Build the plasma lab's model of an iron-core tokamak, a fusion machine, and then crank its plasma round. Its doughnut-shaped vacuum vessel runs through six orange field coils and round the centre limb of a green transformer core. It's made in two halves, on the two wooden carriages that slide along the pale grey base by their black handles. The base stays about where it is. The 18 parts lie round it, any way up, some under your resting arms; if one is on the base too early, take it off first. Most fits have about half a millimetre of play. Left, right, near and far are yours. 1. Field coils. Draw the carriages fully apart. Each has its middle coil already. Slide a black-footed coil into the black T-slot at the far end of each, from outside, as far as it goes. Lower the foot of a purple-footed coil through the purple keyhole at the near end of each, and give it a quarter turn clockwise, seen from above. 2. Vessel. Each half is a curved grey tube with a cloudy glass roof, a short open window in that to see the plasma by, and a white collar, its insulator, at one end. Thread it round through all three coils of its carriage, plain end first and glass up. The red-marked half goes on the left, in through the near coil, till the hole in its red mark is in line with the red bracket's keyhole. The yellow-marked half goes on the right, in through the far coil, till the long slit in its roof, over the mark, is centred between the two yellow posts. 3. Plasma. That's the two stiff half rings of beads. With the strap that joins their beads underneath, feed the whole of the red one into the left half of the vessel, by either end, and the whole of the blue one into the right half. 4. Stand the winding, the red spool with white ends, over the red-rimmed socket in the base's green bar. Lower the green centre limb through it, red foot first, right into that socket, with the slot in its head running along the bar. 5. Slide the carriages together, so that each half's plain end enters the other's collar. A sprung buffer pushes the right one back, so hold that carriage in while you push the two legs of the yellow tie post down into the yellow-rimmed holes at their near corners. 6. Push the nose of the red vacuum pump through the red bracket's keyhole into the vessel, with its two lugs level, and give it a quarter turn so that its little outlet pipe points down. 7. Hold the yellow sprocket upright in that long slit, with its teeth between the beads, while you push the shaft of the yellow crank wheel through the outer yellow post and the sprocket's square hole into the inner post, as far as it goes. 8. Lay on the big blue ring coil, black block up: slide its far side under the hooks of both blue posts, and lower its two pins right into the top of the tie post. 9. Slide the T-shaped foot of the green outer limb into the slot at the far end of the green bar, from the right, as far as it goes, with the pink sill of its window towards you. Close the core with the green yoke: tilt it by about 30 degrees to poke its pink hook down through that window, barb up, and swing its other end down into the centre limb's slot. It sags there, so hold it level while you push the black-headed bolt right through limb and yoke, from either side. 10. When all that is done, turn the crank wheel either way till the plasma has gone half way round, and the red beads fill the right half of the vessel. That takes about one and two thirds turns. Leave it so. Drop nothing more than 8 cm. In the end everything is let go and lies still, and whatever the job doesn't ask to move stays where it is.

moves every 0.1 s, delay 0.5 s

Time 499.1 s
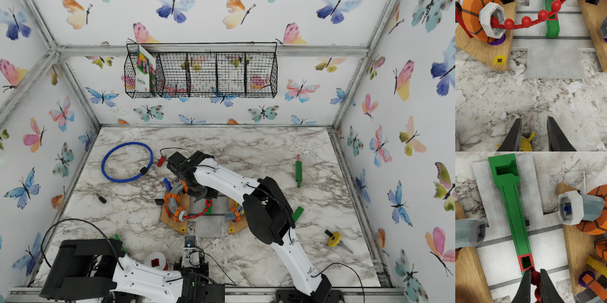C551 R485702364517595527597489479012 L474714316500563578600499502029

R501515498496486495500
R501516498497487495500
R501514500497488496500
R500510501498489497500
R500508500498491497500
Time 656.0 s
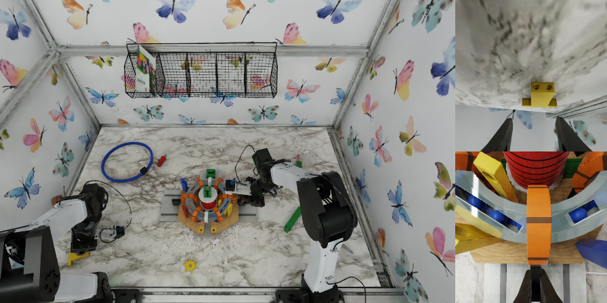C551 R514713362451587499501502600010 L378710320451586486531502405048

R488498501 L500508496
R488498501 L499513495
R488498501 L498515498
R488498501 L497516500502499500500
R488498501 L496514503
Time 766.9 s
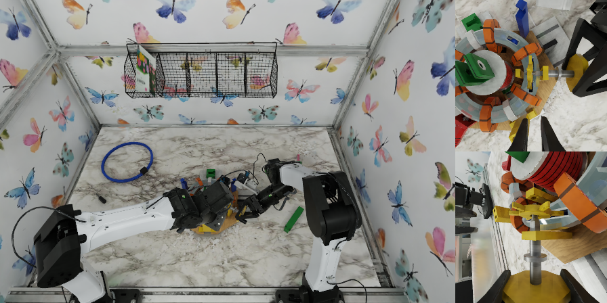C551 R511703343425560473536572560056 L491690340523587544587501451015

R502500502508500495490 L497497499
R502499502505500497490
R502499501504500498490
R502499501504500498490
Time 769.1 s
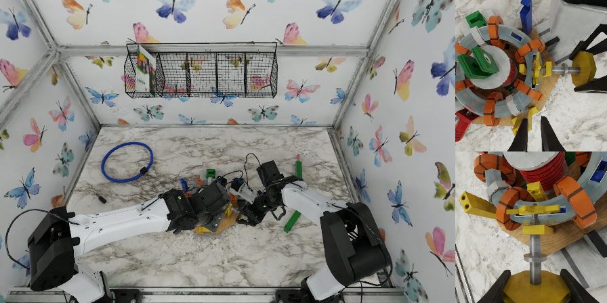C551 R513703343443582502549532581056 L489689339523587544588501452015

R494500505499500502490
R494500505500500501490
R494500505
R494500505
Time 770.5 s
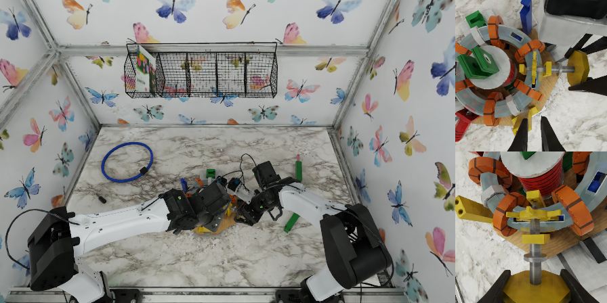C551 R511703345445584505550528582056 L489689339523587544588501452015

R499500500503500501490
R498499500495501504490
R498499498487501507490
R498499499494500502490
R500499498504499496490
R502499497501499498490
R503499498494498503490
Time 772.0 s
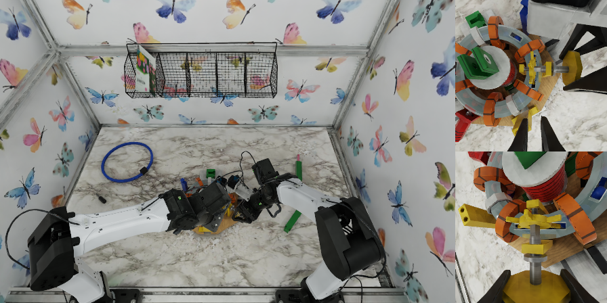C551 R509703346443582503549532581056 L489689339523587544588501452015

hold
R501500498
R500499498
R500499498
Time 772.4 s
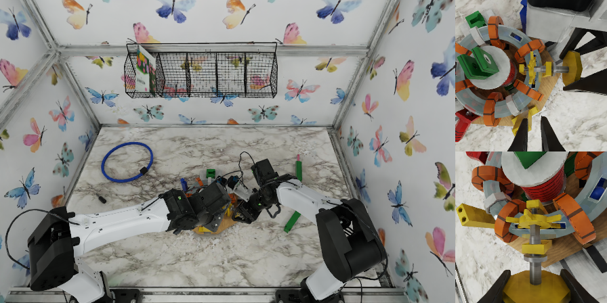C551 R509703346443582502549532581056 L489689339523587544588501452015

R500500498
R500500498
hold
hold
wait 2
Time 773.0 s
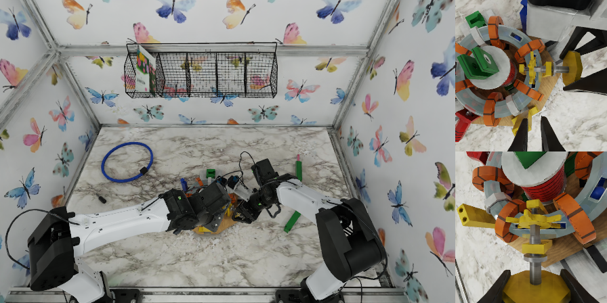C551 R509703346443582501549533581056 L489689339523587544588501452015

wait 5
R500500501503501498490
R499500502505501497490
R499500502500500500490
R498500502495500503490
R498500502500501500490
R497500502506500496490
R498500503503501498490
R497500502497501501490
R497500503499501501490
R496500503502501499490
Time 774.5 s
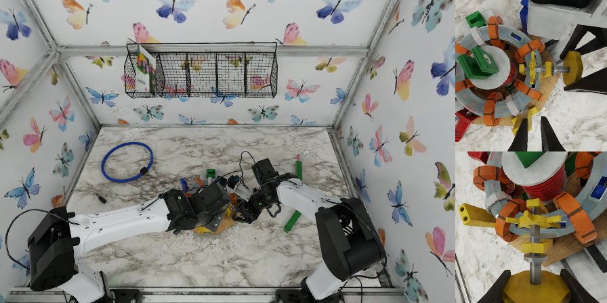C551 R509703345442581499548535580056 L489689339523587544588501452015

R496500503504501499490
R496500503503501499490
R497500503503501499490
R496500503504501499490
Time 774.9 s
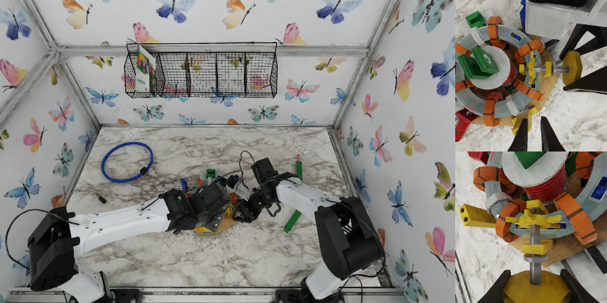C551 R509703346442581499548536580056 L489689339523587544588501452015

R496500503504501499490
R497500503504501499490
R497500503503500499490
R497500503
R497500503
R497500501496500504490
R498500499489500508490
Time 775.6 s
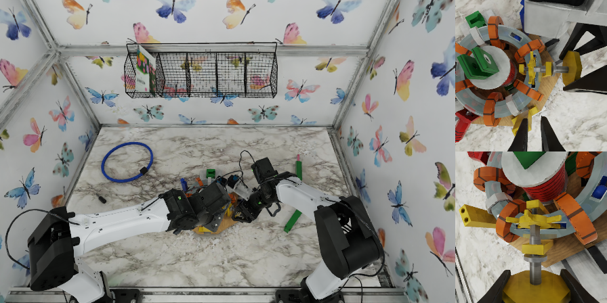C551 R509703346443582499549535580056 L489689339523587544588501452015

R497499499482500512490
R496499498477499514490
R496498498477499515490
R496498498477499515490
R497499499491499507490
R499500500505499499490
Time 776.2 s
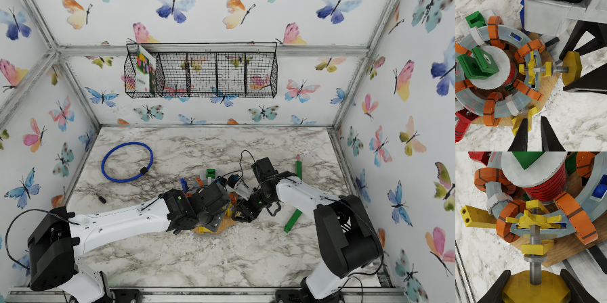C551 R509703345439579493547543577056 L489689339523587544588501452015

R499501502516500492490
R498501503522500489490
R498501504524501487490
R498501504523501487490
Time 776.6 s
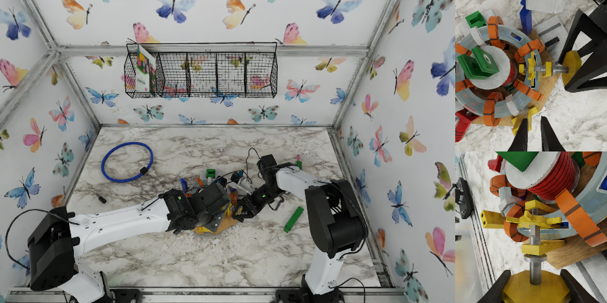C551 R508703344429567477540565564056 L489689339523587544588501452015

R498500502509500495490
R499500500495500503490
R497499499484500510490
R496499499479499513490
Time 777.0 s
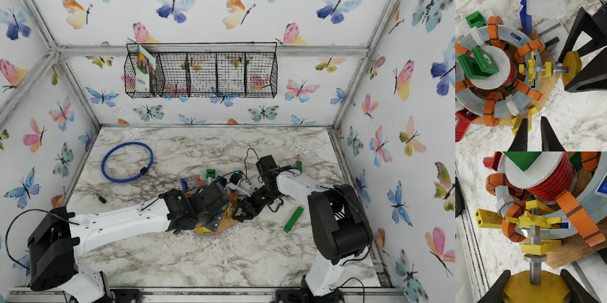C551 R509703345436576490545548575056 L489689339523587544588501452015

R496499500491499507490
R497500501505499499490
R497500503516500492490
R498501504522500489490
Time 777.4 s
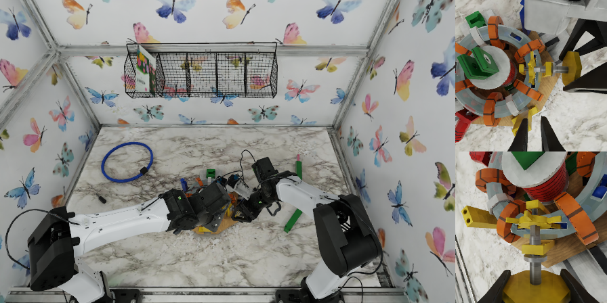C551 R509703345440580495548541578056 L489689339523587544588501452015

R498501504517500491490
R498500503510500496490
R497500502504500499490
R497500501
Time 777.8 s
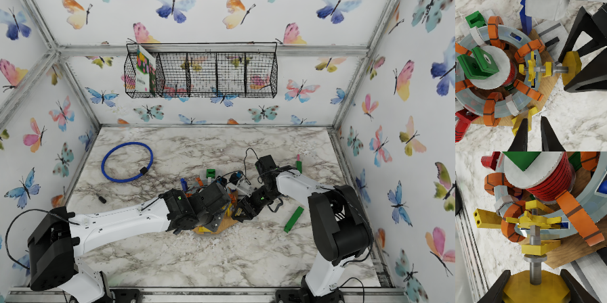C551 R509703345435575488545551573056 L489689339523587544588501452015

R497500502
R497500502
R497500502
R497500501
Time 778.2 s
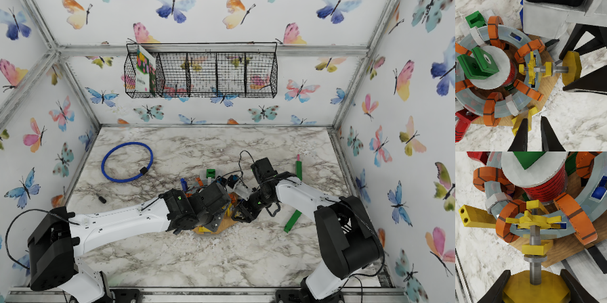C551 R509703346443582499549535580056 L489689339523587544588501452015

R499500500
R502500499
R502500499
R503500498
R503500498
R503500498
R502500498502500499490
R502500498503500500490
R501500498496501503490
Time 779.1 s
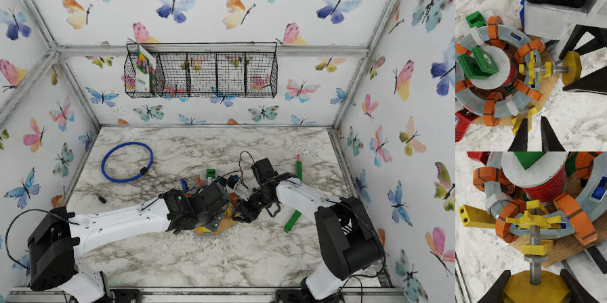C551 R509703346442582500549535580056 L489689339523587544588501452015

R500499497487501506490
R500499498493500501490
R498498498502499496490
R500499500499498499490
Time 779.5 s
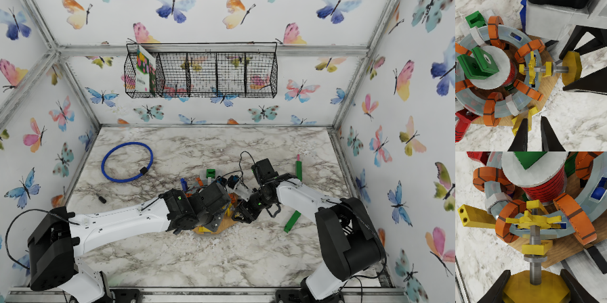C551 R509703346442581501549533581056 L489689339523587544588501452015

R500500499491498504490
R499500499497499503490
R497500500505500499490
R498500500500501501490
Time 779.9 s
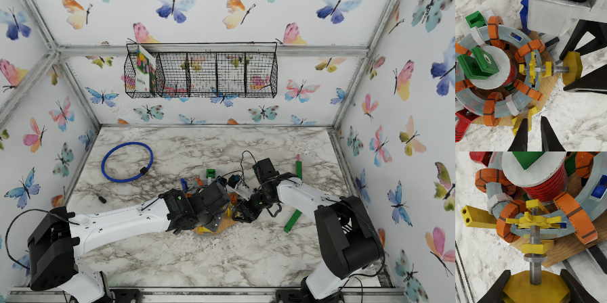C551 R509703345441580499548537579056 L489689339523587544588501452015

R498499499491502504490
R498499500495501500490
R497499501503500495490
R498499501499499499490
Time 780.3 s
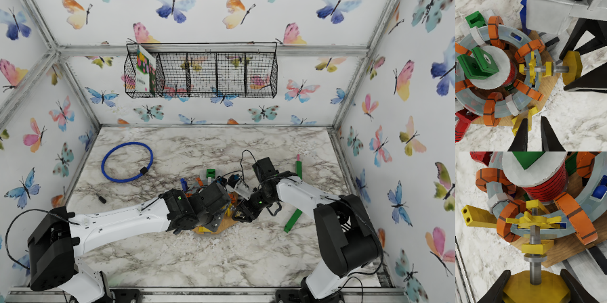C551 R509703346440580498548538580056 L489689339523587544588501452015

R497500501491498504490
R497500501496499503490
R496500501503500499490
R497500502507500497490
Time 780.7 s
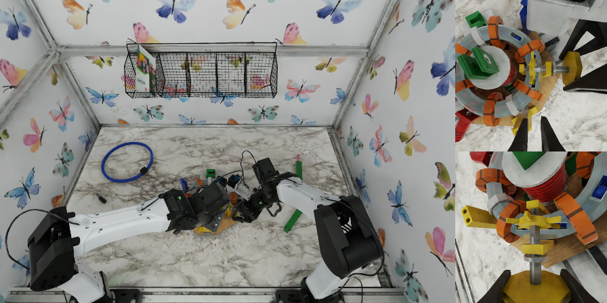C551 R509703345441581498548537580056 L489689339523587544588501452015

R497500502506500498490
R497500502
R497500501
R497500501
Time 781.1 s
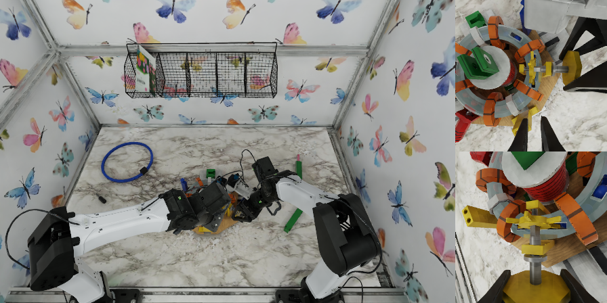C551 R509703345441580496548539579056 L489689339523587544588501452015

R497500501
R497500501
R497500501
R499500499494500504490
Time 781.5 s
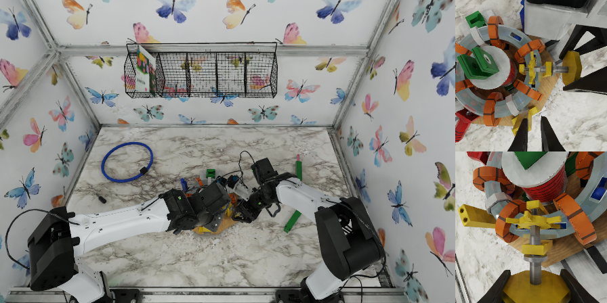C551 R509703346443582500549534581056 L489689339523587544588501452015

R500500498487500509490
R500499497480500512490
R500498495475499515490
R499498495474499515490 L502500503
R500498495474499515490 L504500505
R500497495474499515490 L508500511
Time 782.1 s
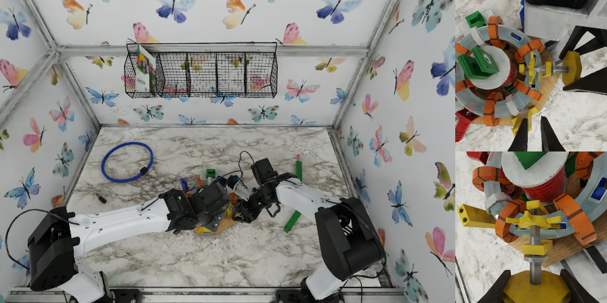C551 R509703346442581499548536580056 L489689339523587544588501452015

R500497495475499515490 L512500516
R501497496481499511490 L511499515
R501497496483500510490 L509501515
R501497497484500509490 L508502513
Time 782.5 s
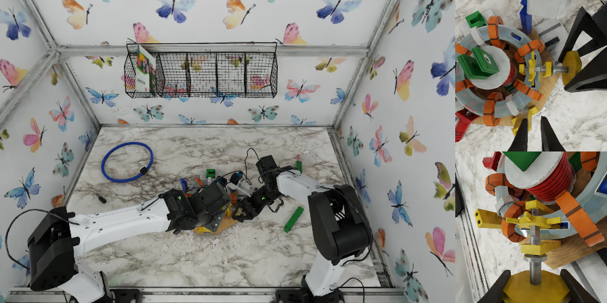C551 R509703345432572484543557570056 L489689339523587544588501452015

R501497497483500509490 L510503513
R501497497487500507490 L510504512
R501498498491500505490 L509504510
R501498498494500503490 L509504509500501497500
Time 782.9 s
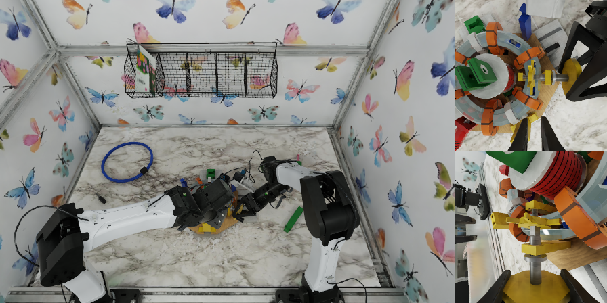C551 R508702344424557469534575557056 L491690343522587544588502452015

R501498498494501503490 L508502508500501497500
R501498498494501503490 L507503508
R501498498494501503490 L506505507
R501498498495501502490 L505505505
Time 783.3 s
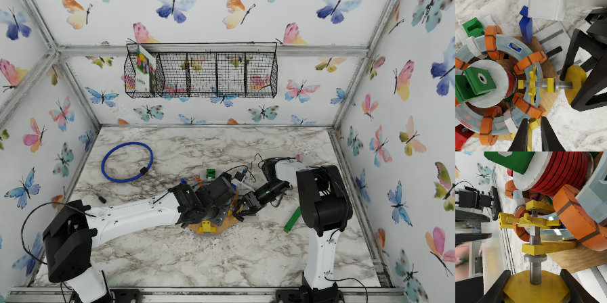C551 R508702344421550464529582550056 L492692345522587544588502452015

R501498498496500502490 L504504504
R501499498 L503503503
R501499498 L502502503
R501499498 L502502503
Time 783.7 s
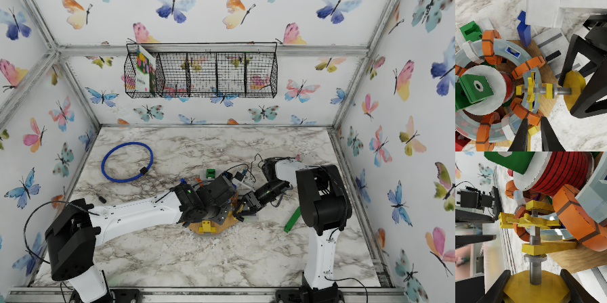C551 R508702344420548463528583548056 L494693347523586544588501452015

R501499498 L502502503
R501499498 L502501502
R501499498 L502499501
R501499498 L502497501
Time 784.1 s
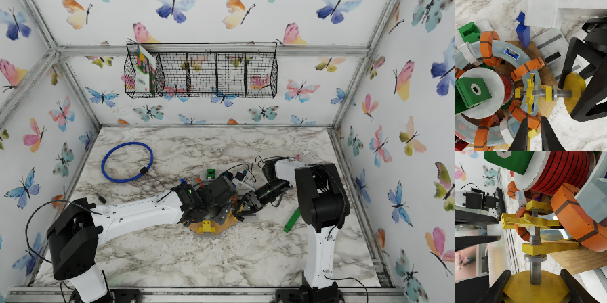C551 R508702344420546462527585546056 L494693347524586544588501452015

L502497501
R501499498 L501497501
L501498501
hold
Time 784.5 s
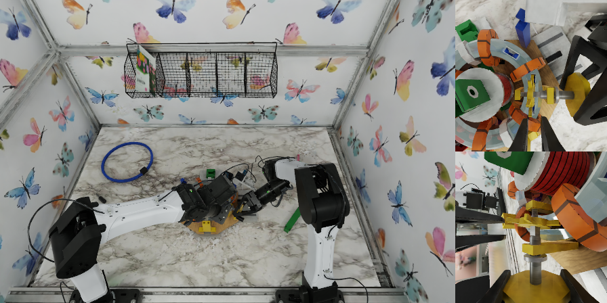C551 R508702344419546462527585546056 L494695347523587543588500452015

hold
hold
hold
L497502502
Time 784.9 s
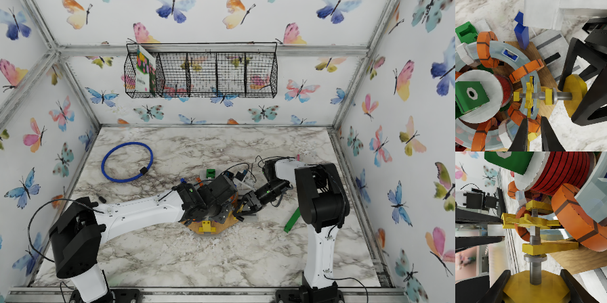C551 R508702344419546462527585546056 L495694348524587543587500452015

L495503504
L496506505
L499509504
L501512502
L501515501
L500514501
L499514501
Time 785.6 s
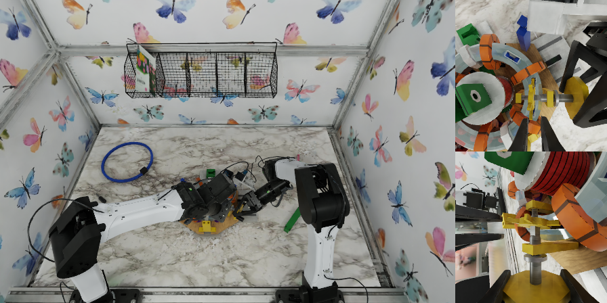C551 R508702344419546462527585546056 L494693349524586544588500452015

L499514501
L499514500
L498513499
L497511498
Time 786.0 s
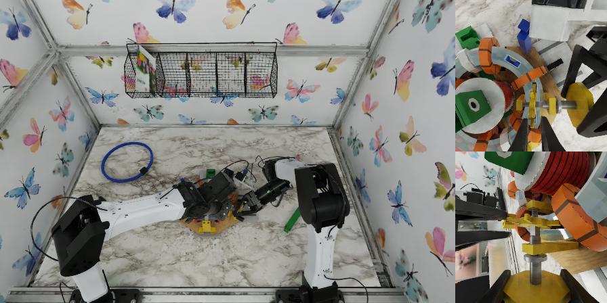C551 R508702344419546462527585546056 L495695350525586544588499452015

L496509497
L496509497
L495509497
L496508497
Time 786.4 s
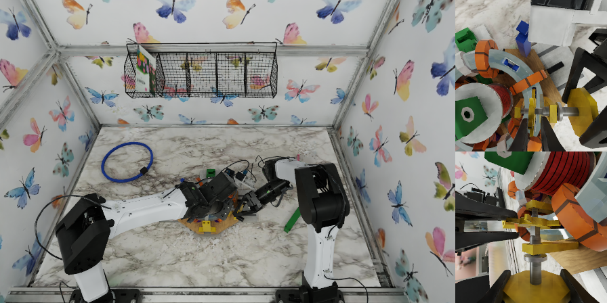C551 R508702344419546462527585546056 L496697352525586545588499452015

L497505498
L499503499
hold
hold
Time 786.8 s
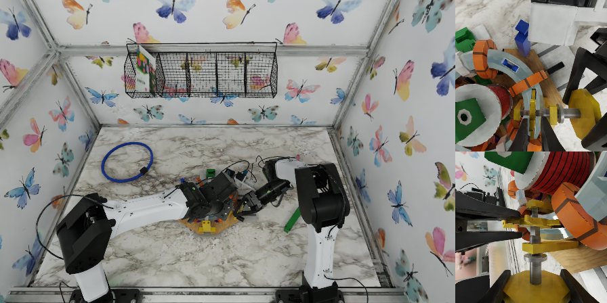C551 R509702344420546462527585545056 L496698352525586544588499452015

hold
L500500500501500500495
L500500500501500500495
L500500500500500500493
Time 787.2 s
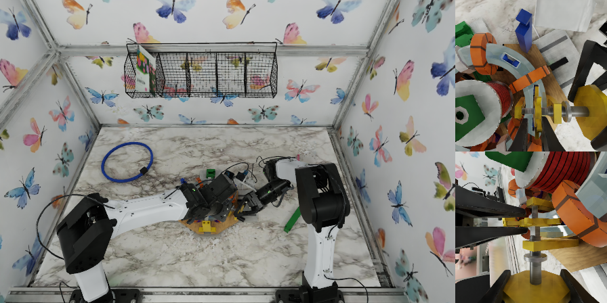C551 R509702344420546462527585546055 L495699351524587544588500452015

L500498500501500500495
L500498500501500500495
L500498500501500500495
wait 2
L500498500501500500505
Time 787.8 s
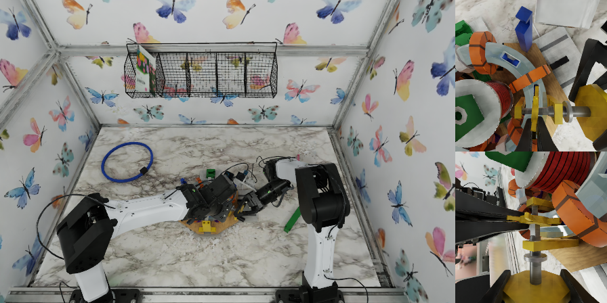C551 R509702344420546462527585546055 L495700351524587544588500452006

hold
hold
hold
hold
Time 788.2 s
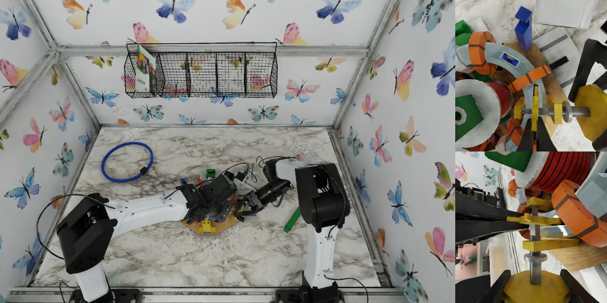C551 R509702344420545462527585545055 L495700351524587544587500452005

L499498501
L499498501
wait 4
L500499500
R500500501500501499490 L501498500
R499500501 L501499500
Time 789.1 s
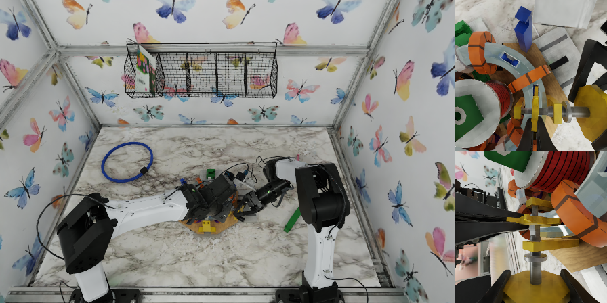C551 R509702344419545462527585544055 L495700351524587544587500451005

R498500501 L502498499
R498500502 L502498500
R498500502 L502499500
R498500502
R498500502 L501499500
R497500502 L501498500
R497500503 L501499501
